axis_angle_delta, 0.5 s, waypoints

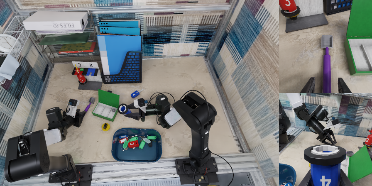R 253 24 137, 0 100 0, 99 0 12, 40. L 312 288 48, 77 -35 -53, -41 -91 0, 37. Camera -148 -19 889, 56 -3 -83, -6 -100 0

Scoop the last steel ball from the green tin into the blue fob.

right position: 0.0 0.0 0.0; gripper: 0.0
left position: 2.0 -1.0 -3.2; rotation: -0.51 0.32 0.79 0.4; gripper: 3.6
